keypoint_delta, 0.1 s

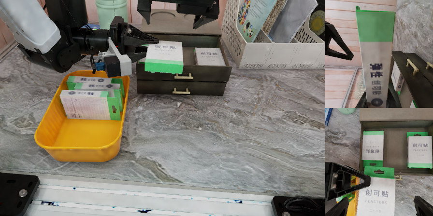R 26 178 437, -9 86 50, 100 8 4, 88. L -10 245 456, 100 4 -2, -4 100 -7, 20. Camera 397, 2 69 73, 100 -3 0

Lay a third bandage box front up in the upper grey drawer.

R498513496511505497502499495 L511494501502489506499498501
